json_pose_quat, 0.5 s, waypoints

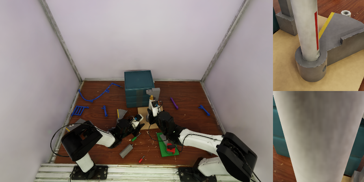R 332 -49 164, 86 39 -32, 41 -91 0, 22. L 283 10 71, 60 -71 -36, -77 -64 -3, 36. Camera -110 35 874, 64 1 -77, 2 -100 0
{"right": {"position": [0.332, -0.049, 0.164], "rotation": [0.122, -0.794, -0.173, -0.570], "gripper": 0.022}, "left": {"position": [0.283, 0.010, 0.071], "rotation": [0.229, 0.744, -0.359, 0.515], "gripper": 0.036}}

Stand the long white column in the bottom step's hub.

{"right": {"position": [0.330, -0.053, 0.158], "rotation": [0.125, -0.797, -0.174, -0.565], "gripper": 0.000}, "left": {"rotation": [0.230, 0.744, -0.358, 0.515]}}
